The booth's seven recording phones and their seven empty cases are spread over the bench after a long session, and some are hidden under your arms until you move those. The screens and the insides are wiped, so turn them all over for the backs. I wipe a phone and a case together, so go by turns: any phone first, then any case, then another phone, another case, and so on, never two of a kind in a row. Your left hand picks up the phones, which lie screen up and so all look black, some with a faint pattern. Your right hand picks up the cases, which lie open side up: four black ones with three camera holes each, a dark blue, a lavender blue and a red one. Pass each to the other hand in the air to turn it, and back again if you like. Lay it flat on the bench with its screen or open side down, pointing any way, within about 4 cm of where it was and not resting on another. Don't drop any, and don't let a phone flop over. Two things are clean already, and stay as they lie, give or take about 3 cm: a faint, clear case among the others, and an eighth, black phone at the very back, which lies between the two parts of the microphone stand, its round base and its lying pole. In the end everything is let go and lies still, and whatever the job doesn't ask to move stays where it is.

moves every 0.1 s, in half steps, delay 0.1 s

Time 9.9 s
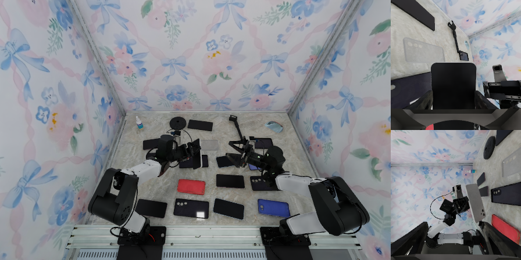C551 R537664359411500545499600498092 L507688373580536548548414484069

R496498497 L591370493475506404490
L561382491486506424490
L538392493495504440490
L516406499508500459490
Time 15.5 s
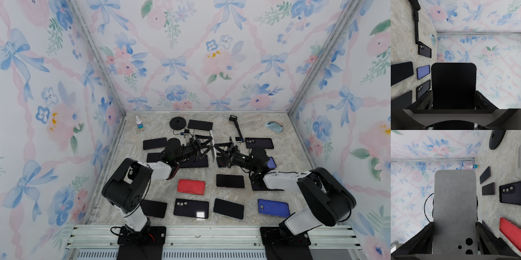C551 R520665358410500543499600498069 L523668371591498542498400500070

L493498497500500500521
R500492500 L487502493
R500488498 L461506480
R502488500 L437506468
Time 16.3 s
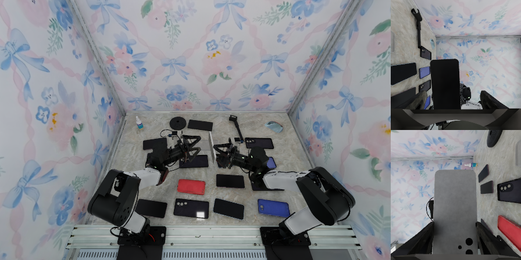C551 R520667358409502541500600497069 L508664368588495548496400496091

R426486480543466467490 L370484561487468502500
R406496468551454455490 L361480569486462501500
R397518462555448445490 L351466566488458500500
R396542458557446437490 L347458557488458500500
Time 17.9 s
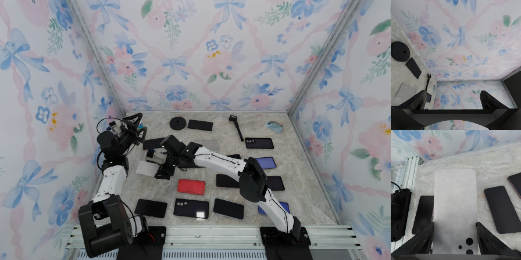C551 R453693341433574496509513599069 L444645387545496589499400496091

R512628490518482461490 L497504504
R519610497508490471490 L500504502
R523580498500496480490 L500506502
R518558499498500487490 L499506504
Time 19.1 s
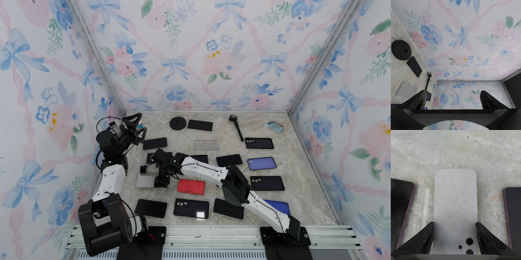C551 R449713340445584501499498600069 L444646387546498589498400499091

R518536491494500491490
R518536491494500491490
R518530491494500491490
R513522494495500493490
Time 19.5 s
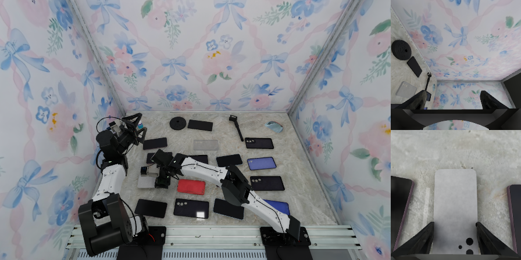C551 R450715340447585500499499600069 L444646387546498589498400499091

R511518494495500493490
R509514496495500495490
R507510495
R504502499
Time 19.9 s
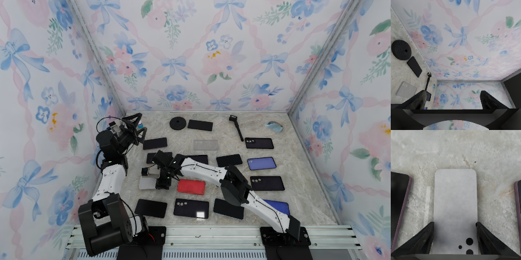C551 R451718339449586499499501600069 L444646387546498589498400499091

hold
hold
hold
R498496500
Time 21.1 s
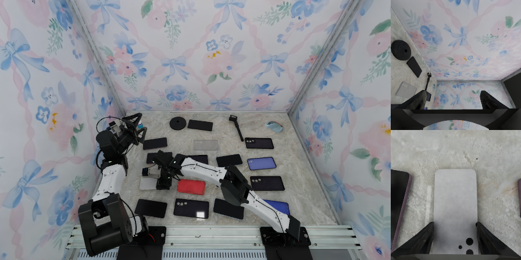C551 R452718339450586497499502600069 L444645387546497589498400498091

R496496501
R496496501502500502523
R496496501502500502523
R498488502502500500521
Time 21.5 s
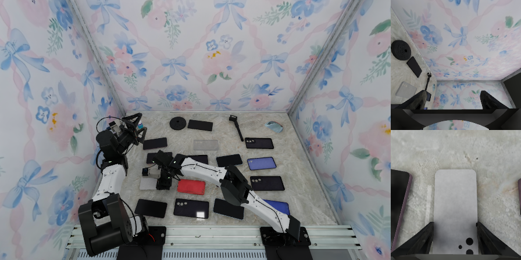C551 R452718339450586497498502600080 L444645387546497589498400498091

R502480500
R511450498
R522428494
R540410495501504496500
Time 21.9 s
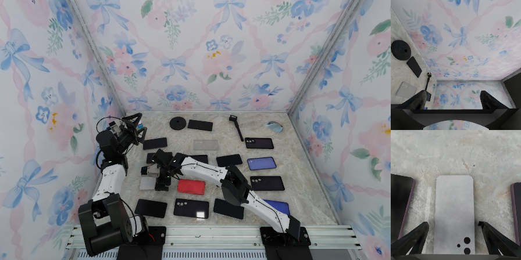C551 R451715339448586498498502600091 L444645387546497589498400498091

R553392502
R585406504502508498500
R605426506502512498500
R626458499502512498500
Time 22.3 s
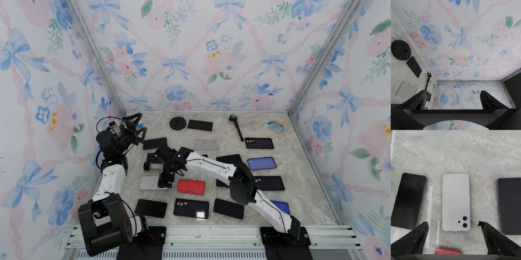C551 R462702339450587498501503600091 L444645387546497589498400498091

R627474493504512501500
R634486482506512503500
R635490475507512507500
R621494472509510508500
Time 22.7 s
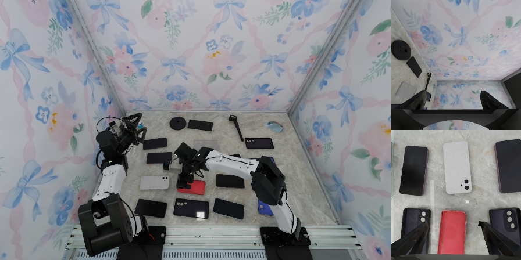C551 R486702335453589500508505600091 L444645387546497589498400498091

R604496475508508510500
R562494485508506510500
R536498493507502505500
R513494498507500505500
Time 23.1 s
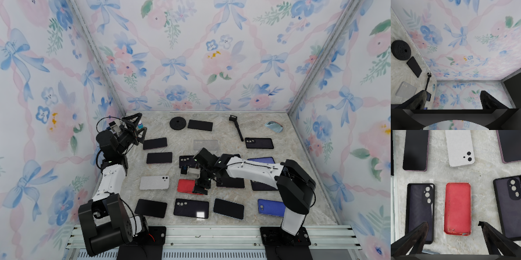C551 R499703331451587503512504599091 L444645387546497589498400498091

R509496498506500503500
R513498494
R513496494
R513496494
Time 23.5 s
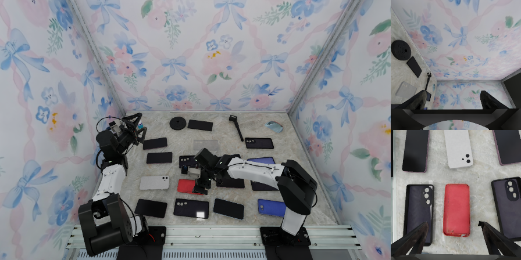C551 R498703332450586504512503599091 L444645387546497589498400498091

R515496495
R513496496
R506498499
R504502501
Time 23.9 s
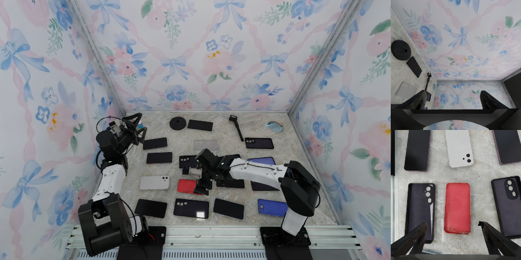C551 R499702331449586504512502599091 L444645387546497589498400498091

R504506501
R504504501
hold
hold
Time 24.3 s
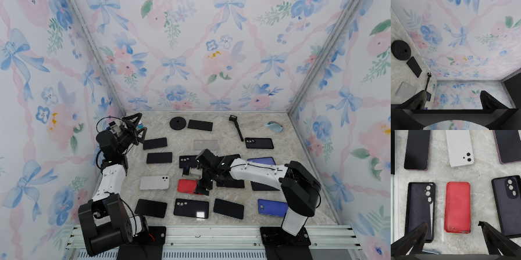C551 R500702331450586505512502599091 L444645387546497589498400498091

hold
hold
hold
R498514502
R497528504500502500500
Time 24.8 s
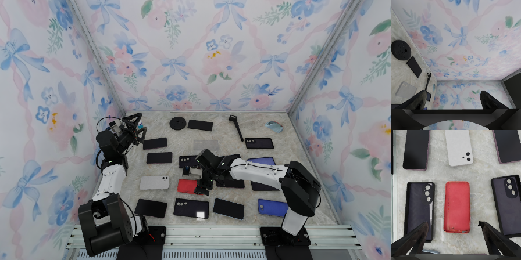C551 R500702331450586505512501599091 L444645387546497589498400498091

R495554505500504500500
R493576505498506498500
R493582505498506498500
R493578505496506497500
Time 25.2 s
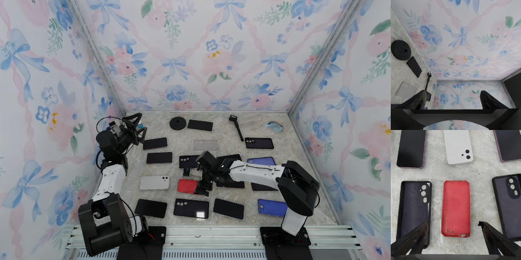C551 R500707332449586507513500599091 L444645387546497589498400498091

R495562503496506499500
R491548504
R494538501
R496534499
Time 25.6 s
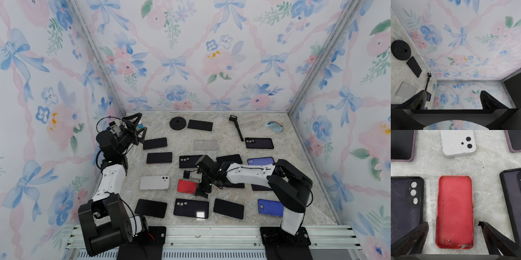C551 R499714332449586508514499599091 L444645387546497589498400498091

R499530496
R499528496494502497500
R501530494495502495500
R503530493493502495500
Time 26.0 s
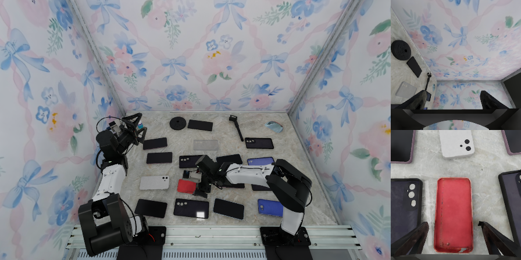C551 R499714333448585508514499599091 L444645387546497589498400498091

R505526493495502495500
R503514496
R500504498
hold
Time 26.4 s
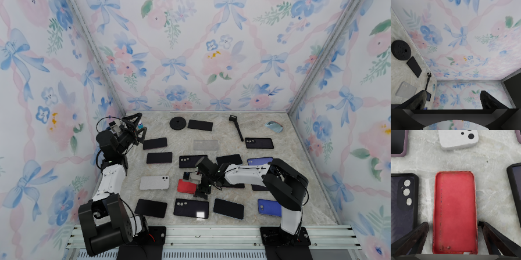C551 R500718332450586507515501599091 L444645387546497589498400498091

hold
hold
R500500500500500500460
R500500500500500500460
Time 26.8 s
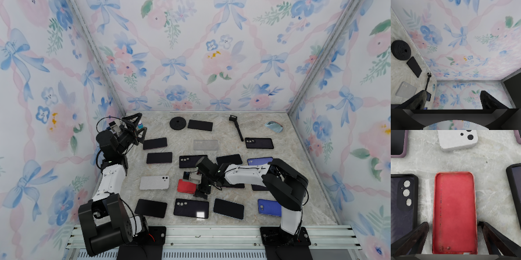C551 R499718332450586507515501599082 L444645387546497589498400498091

R500500500500500500460
R500500500500500500460
R500500500500500500460
R500500500500500500460
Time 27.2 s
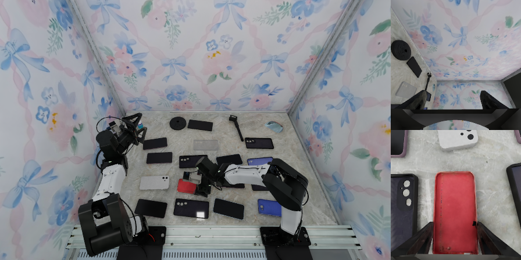C551 R499718332450586507515501599072 L444645387546497589498400498091

R500484500
R500470500
R502434502498502502490
R502398502495504505490
R506376509486516520490
R509370518477526536490
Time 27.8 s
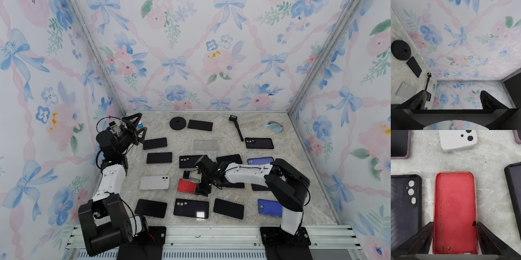C551 R500713332451587506517503599072 L444645387546497589498400498091

R521384526460538551490 L516506493500504500500
R528402526448546561490 L531512487500508500500
R527414519440548570490 L573528471498518500500
R517406519441550576490 L610544454498528500500
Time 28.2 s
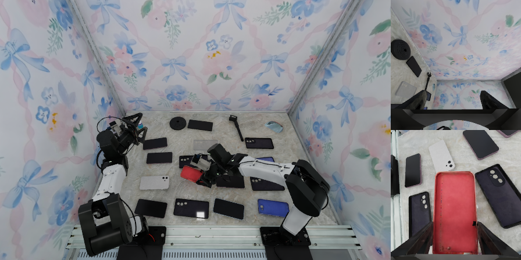C551 R505700339435576505536525590072 L446646387548497588498400498091

R507390526444550583490 L642558435498536500500
R504376533447552586490 L651556431502538500500
R505370538449552588490 L654554429504540501500
R509368540451552588490 L651554433506538501500
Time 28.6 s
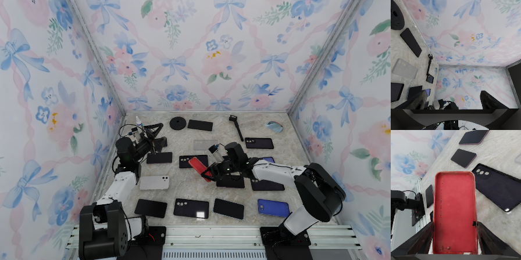C551 R511692343416554510548563562072 L471655377567500574497400502091

R514366543453554589490 L647552434506536501500
R518362546455554589490 L644556440506534501500
R521356549457556588490 L617550453504526501500
R527356552459558586490 L591540462506518499500
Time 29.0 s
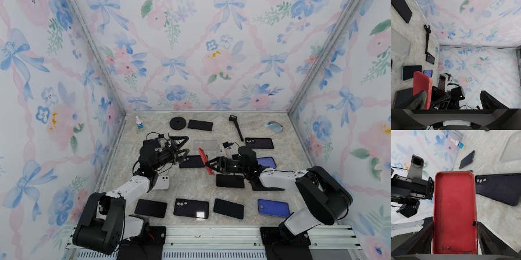C551 R514683349408528526534591524072 L499664364584500555498400503091

R528366548470552574490 L545520478506506499500
R527382542476544563490 L518508489506500499500
R521406528490530545490 L499502496506496499500
R515428517498518530490 L497506495
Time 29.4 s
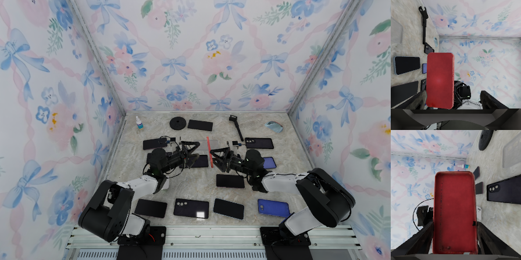C551 R518671356412508547507600497072 L508666361587498549498400500091

R509444506505510519490 L497512493
R506454501508506514490 L497516493
R504456499510504510490 L499518494
R505456497513502508490 L499516496
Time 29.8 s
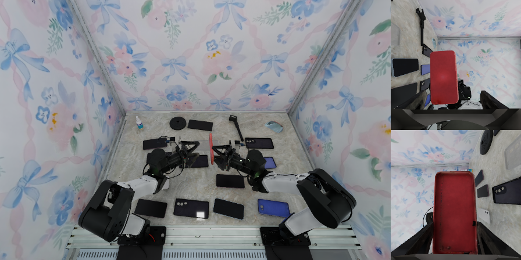C551 R519669358414505550502600493072 L508666361587497550497400499091

R503462496513502508490 L498510498
R500476498509500506490 L498504500
R498492500
R498502500
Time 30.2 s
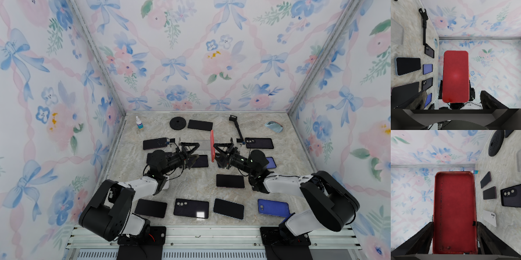C551 R520663357414498551497600499072 L508668360587498550498400500091

R498506500
R498506500
R498506500
R500506500
R500506500
R500506500
R500506500
R500506500
R500506500
R500506500
R500504500
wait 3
L511498506
L522498514
L543492531500502500500
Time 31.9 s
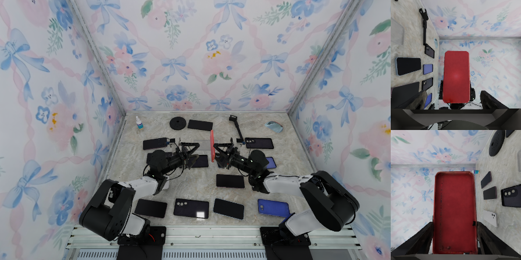C551 R520664357414498551498600499072 L508669360587499550498400501091

L562478546504504499500
L558470550508502500500
L545474541506500499500
L524482525
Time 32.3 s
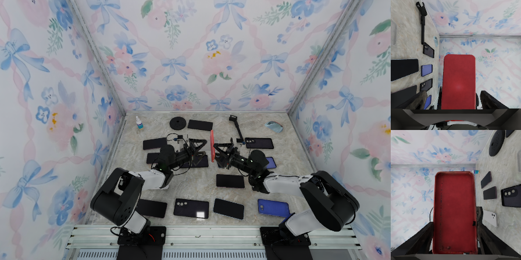C551 R520664357414498551498600499072 L518668366588499547499400500091

L512488514
L506490509
L505490507
L505490507
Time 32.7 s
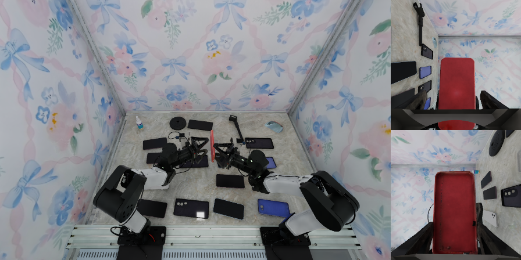C551 R520664357414498551498600499072 L518668367588499548499400500091

L507490507
L514490511
L524494515
L529500518
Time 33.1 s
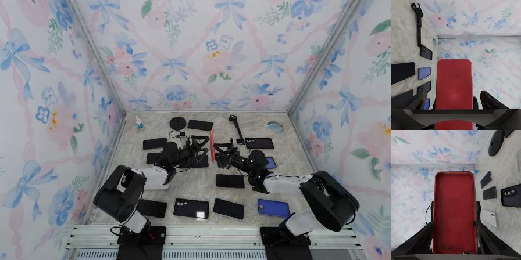C551 R520664357414499551498600499072 L520666368588498548499400499091

L531504520
L519502516
L508500510
L499500504
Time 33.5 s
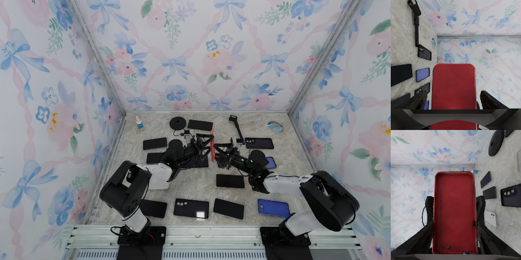C551 R520664357414499551498600499072 L524667371588499547499400499091

hold
hold
hold
L500500502500500500460
L500500502500500500460
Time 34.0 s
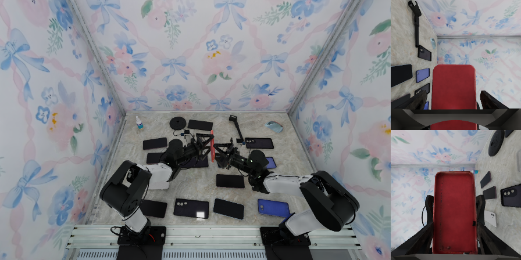C551 R520664357414499551498600499072 L524667371588499548499400500082

L500500500500500500460
L500500502500500500460
L500500500500500500460
L500500500500500500460
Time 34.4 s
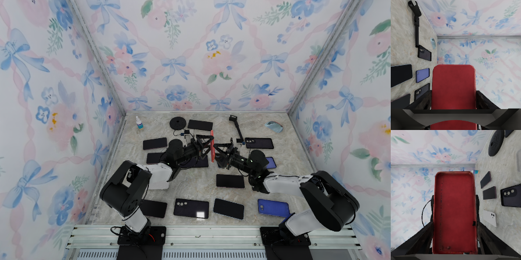C551 R520664357414499551498600499072 L524667371588499548499400499072

R500500500500500500521
R500500500500500500521
R508500501500500500518
R514500501
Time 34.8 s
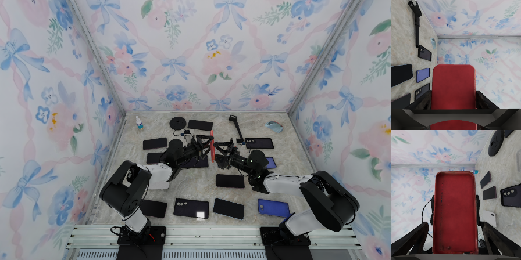C551 R520664357414499551498600499091 L524667371588499548499400500072

R543500498 L500500502505500507490
R572500497 L502502502510500514490
R583492493 L502508502522502535490
R574482487504496503500 L500512500533504551490
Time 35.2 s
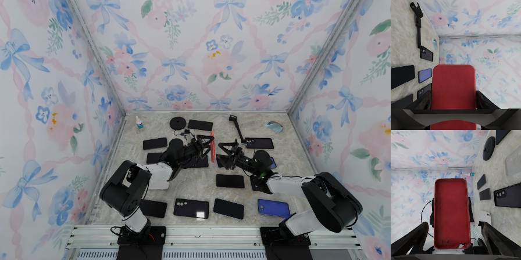C551 R528667359415501553499600497091 L525669371588502548504400498072

R542482483504492503500 L496514491544510567490
R519488483502492502500 L493516482553516577490
R503492484500492500500 L487530471555526584490
R500492488 L485546463553534587490
